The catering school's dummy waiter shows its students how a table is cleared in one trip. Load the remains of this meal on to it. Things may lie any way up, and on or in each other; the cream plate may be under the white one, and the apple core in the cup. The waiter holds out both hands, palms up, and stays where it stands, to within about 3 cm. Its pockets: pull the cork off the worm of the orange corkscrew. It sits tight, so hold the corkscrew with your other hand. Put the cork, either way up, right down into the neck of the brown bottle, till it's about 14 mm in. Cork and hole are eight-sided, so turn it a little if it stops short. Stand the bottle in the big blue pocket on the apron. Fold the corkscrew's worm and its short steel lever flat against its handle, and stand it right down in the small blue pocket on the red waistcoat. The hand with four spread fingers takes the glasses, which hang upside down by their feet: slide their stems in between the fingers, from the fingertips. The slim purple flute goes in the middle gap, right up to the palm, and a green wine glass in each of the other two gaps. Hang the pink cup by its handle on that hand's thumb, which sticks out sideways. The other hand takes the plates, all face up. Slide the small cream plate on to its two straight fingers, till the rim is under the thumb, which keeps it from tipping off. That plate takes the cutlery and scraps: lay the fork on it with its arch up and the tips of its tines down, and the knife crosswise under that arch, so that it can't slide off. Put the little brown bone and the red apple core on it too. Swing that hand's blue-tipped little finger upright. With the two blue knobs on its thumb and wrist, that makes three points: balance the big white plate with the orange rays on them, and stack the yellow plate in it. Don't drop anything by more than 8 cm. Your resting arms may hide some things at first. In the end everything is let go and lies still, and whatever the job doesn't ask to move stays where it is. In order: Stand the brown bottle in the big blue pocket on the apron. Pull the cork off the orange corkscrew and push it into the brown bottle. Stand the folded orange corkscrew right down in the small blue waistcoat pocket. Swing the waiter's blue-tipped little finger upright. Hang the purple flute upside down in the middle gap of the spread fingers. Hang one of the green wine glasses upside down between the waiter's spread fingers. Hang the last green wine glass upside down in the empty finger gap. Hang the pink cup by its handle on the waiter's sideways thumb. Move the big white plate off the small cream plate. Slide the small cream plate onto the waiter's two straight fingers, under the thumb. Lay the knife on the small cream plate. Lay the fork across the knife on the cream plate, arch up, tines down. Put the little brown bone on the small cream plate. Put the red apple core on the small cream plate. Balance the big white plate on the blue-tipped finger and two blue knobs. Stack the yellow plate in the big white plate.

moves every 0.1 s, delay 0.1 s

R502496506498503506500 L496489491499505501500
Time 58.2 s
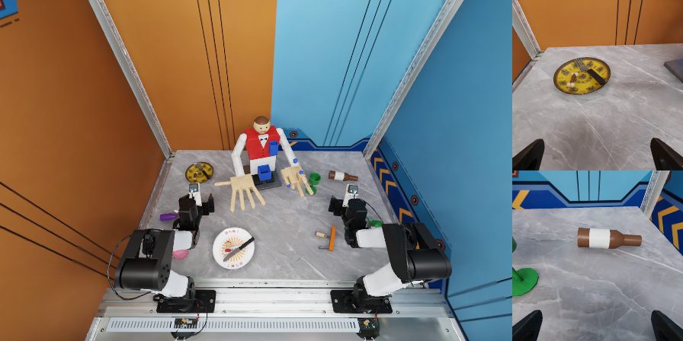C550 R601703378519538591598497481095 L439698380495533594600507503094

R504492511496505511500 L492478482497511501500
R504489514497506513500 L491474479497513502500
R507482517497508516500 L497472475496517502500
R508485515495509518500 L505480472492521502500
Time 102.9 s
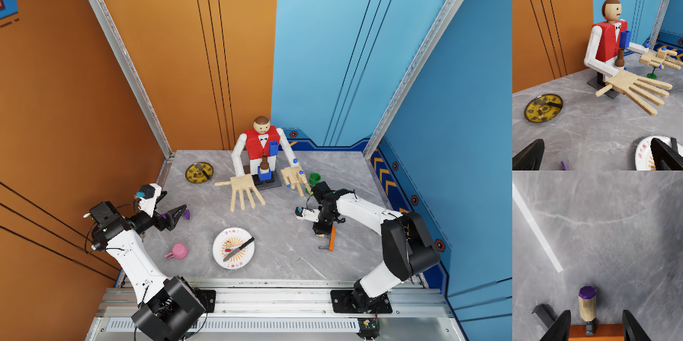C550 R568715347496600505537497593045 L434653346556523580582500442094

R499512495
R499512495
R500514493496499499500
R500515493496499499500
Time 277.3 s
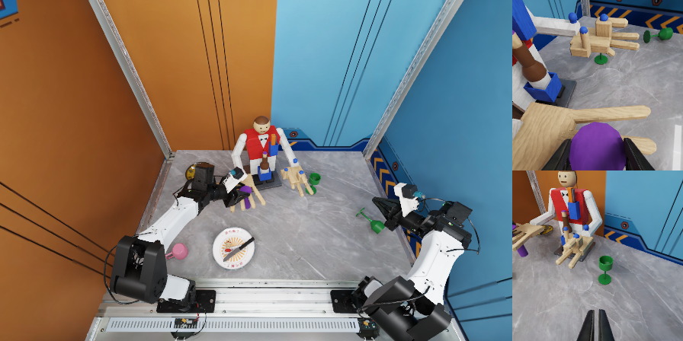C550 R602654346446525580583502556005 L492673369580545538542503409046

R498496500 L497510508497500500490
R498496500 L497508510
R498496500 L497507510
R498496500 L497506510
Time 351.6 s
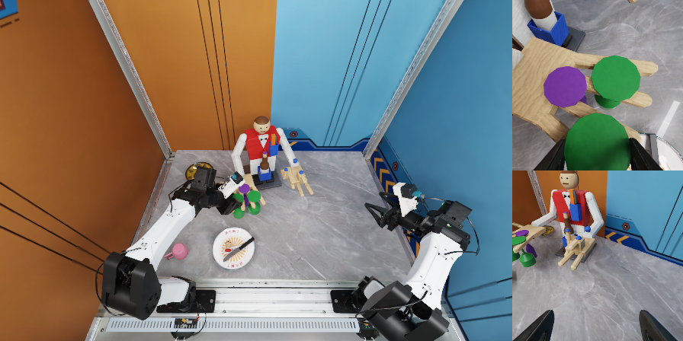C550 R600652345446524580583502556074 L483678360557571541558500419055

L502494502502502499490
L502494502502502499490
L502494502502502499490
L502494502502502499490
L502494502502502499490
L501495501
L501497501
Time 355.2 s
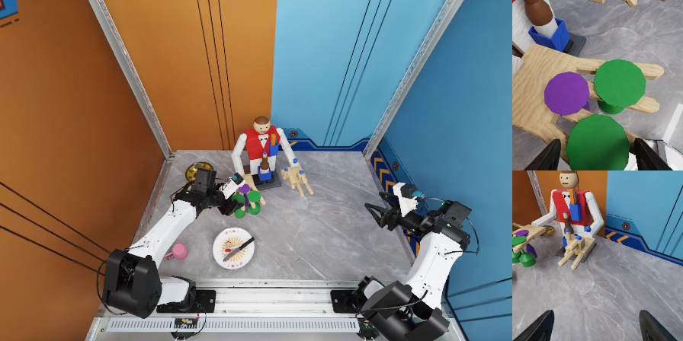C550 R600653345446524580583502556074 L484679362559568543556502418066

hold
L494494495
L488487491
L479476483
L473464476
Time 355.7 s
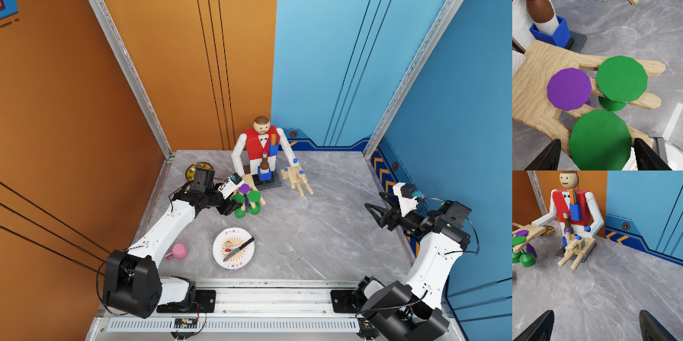C550 R600653345446524580583502556074 L481679362559569543557502418065

L481469478
L491483482
L499499486496503501500
L500504490495502501500
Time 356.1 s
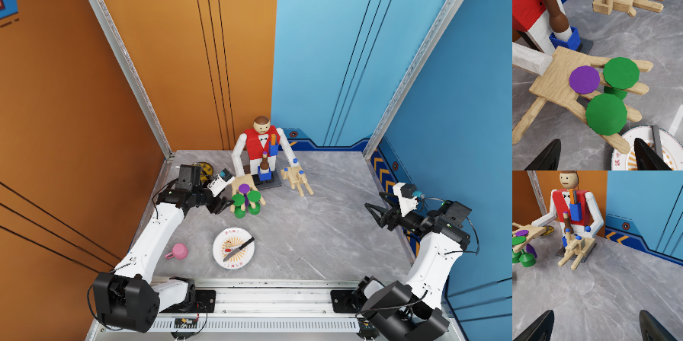C550 R600653345445524580583502556074 L475669359559567546558505418065

L501502493497501501500
L501500495
L501499496
L500499496
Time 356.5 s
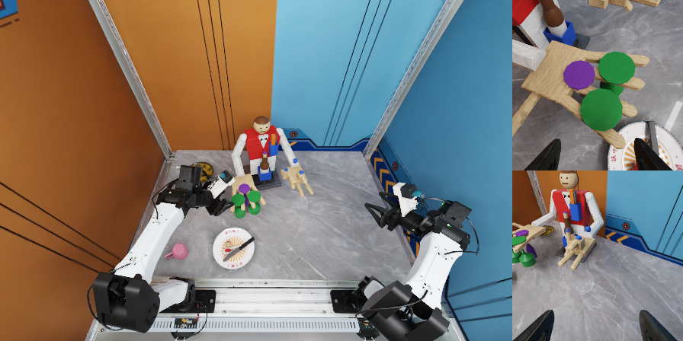C550 R600653345446524580583502556074 L475670357559568543557503418065

L500499496
L500499497
L501499497
L501499497
L501499497
L500499497
L500499497
L500499497
L500499498
L500498498
L500498498
L500498499
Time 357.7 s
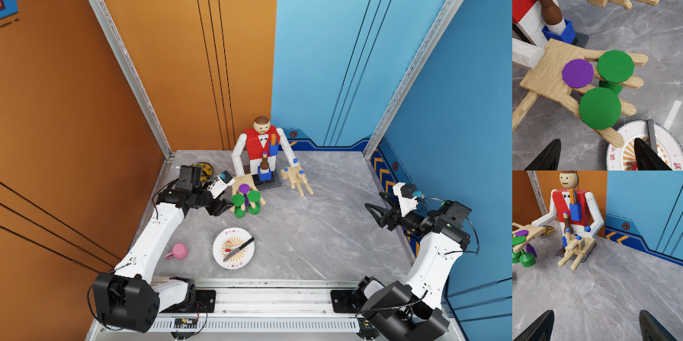C550 R600653345446524580583502556074 L475671357559568543557502418065

hold
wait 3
L491502496495494498500
L482506493491487496500
L475508490488482495500
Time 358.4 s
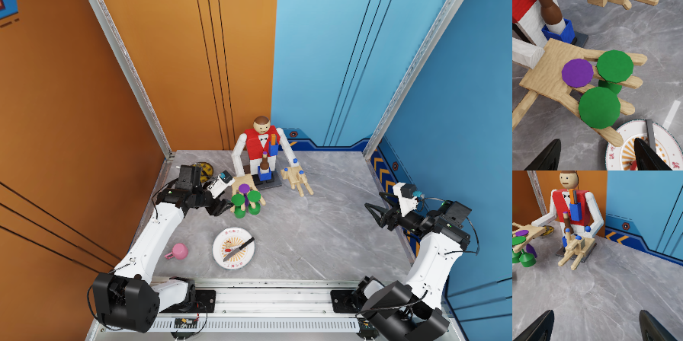C550 R600653345446524580583502556074 L474670357558569543558501419065

L471510487486479493500
L472515483484478493500
L474518482482478492500
L476519481482478492500
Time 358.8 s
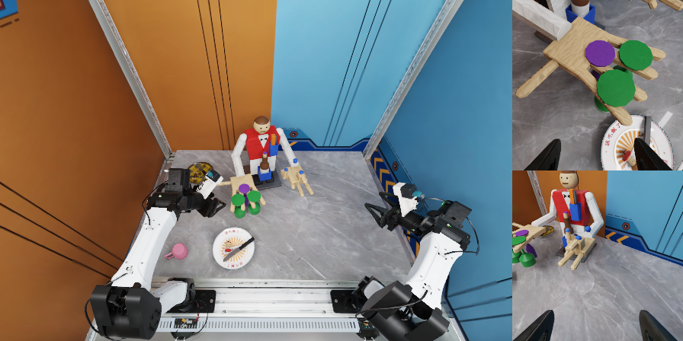C550 R600653345446524580583502556074 L466671355553570547573490432065

L476518481482478492500
L476518480483477492500
L477518480483477492500
L478519480483477491511
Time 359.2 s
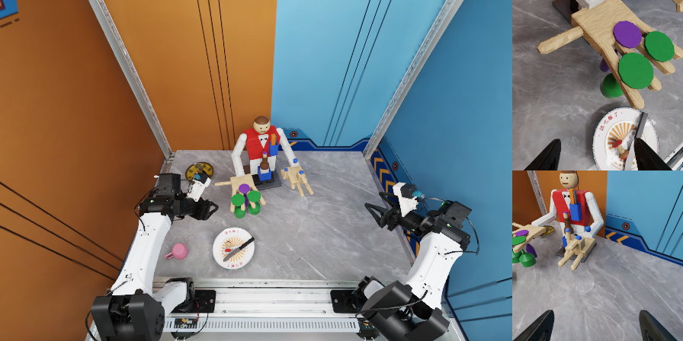C550 R600653345446524580583502556074 L458674350548574548585476452065

L479519480483477491511
L480520480483476491506
L481519479484477491500
L482518479484476492500
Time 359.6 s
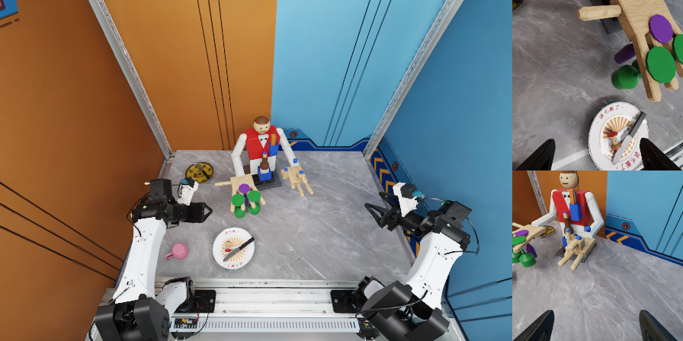C550 R600653345446524580583502556074 L452677346543576548590464476076

L482518479484476492500
L483519480484476492500
L482520480484476492500
L483521479484475492500
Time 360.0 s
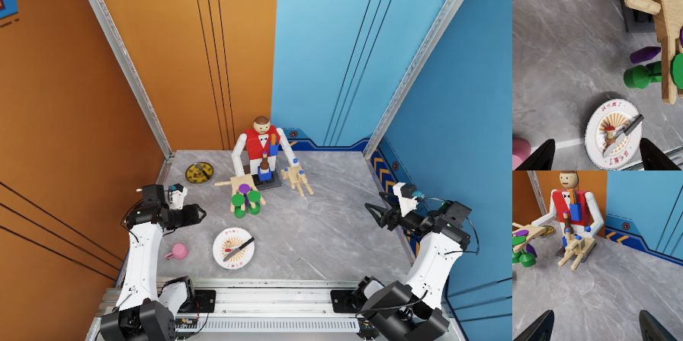C550 R600653345446524580583502556074 L447679342538579548590456502076

L484520479484475492500
L485520479484475491500
L485519480484475491500
L485520480484475491500
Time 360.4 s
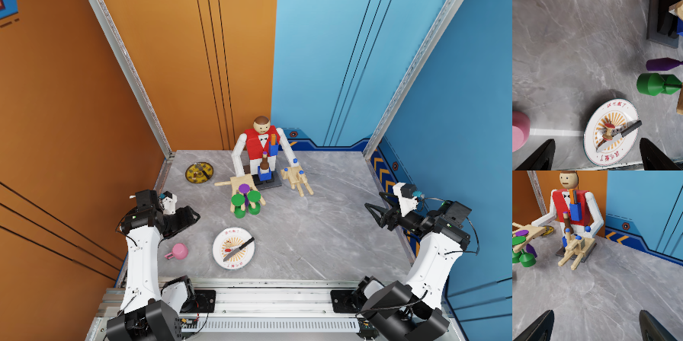C550 R600653345446524580583502556074 L442682338533582547582451528076

L487520480484476492500
L487520480484475492500
L488520480485475492500
L488520480485475491500
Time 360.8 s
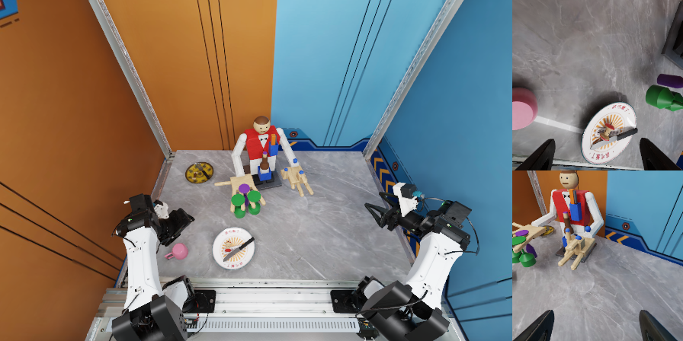C550 R600653345446524580583502556074 L438685335529585544569449551076

L489519480485475491500
L490519480485475491500
L490520481484475491500
L491521481484474491500
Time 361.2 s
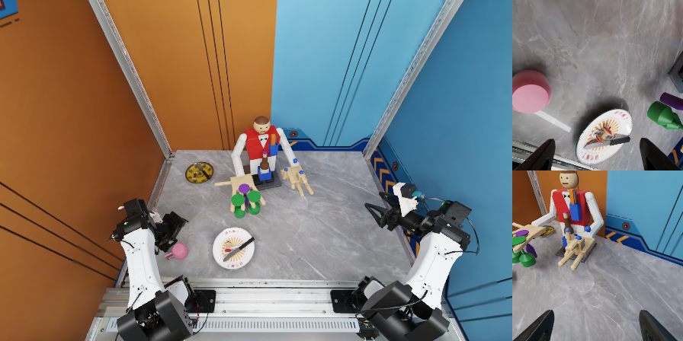C550 R600653345446524580583502556074 L434687332526587542551451570076

L491521481484474491500
L492521481484474491500
L492521481484474491500
L492521482484473490500
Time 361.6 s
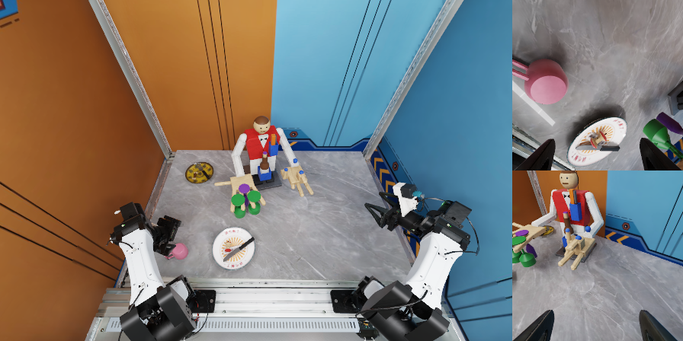C550 R600653345446524580583502556074 L431690329522589539529456585076

L492521482484473490500
L493521483484473491500
L494521484484473491500
L495521484485473491500
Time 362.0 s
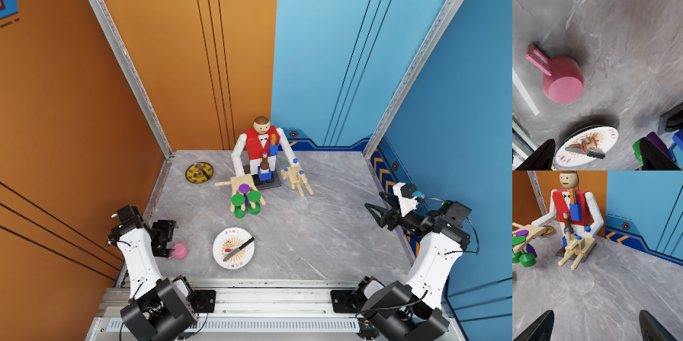C550 R600653345446524580583502556074 L428693328521591535505463593076

L494521485485473492500
L495521486485473492500
L495520486485472492500
L496520487485472492500
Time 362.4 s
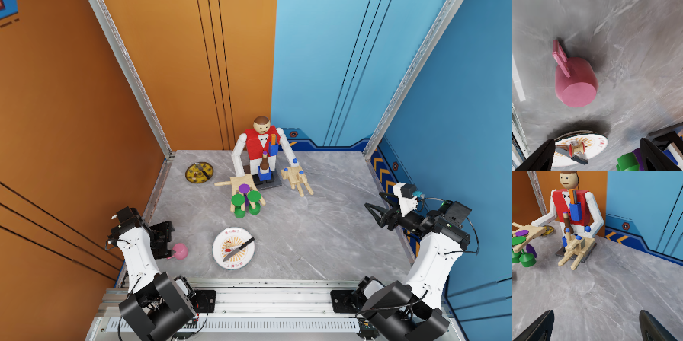C550 R600653345446524580583502556074 L426696327520593531480473594076

L496520487485472493500
L498517488487479494500
L500518488487479495500
L501518488487478495500
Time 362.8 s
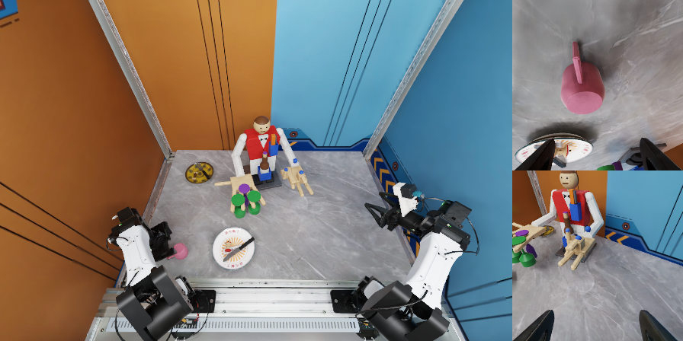C550 R600653345446524580583502556074 L424698327519594527458483589076

L501517488489481495500
L502517489488480495500
L503518490487479495500
L504517489488482495500
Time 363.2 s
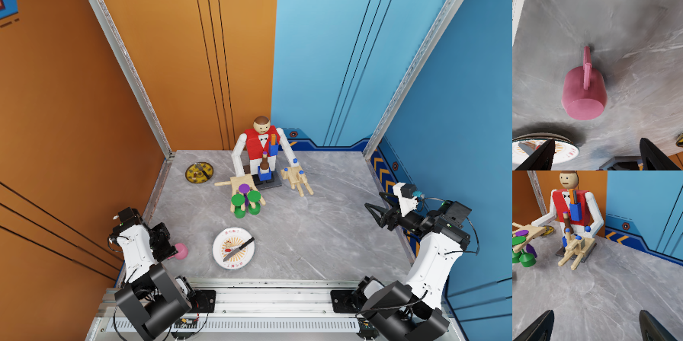C550 R600653345446524580583502556074 L423700327517595525442489581076

L504515488490487496500
L504512488492492497500
L504511488493495498500
L505511487493497498500
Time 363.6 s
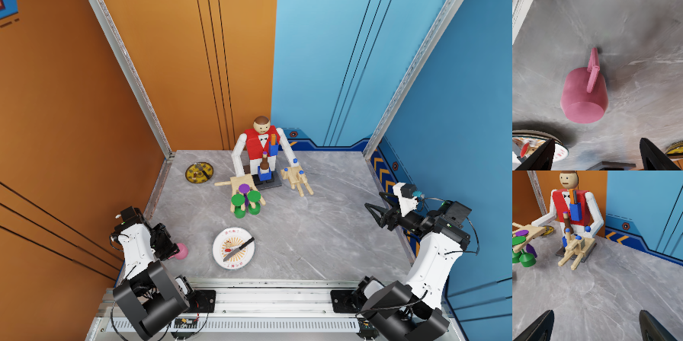C550 R600653345446524580583502556074 L423702328517596523434494574076

L505511487493498498500
L505510487493498498500
L505510487493498498500
L505510487493498498500
L505510487493498498500
L505510487493498498500
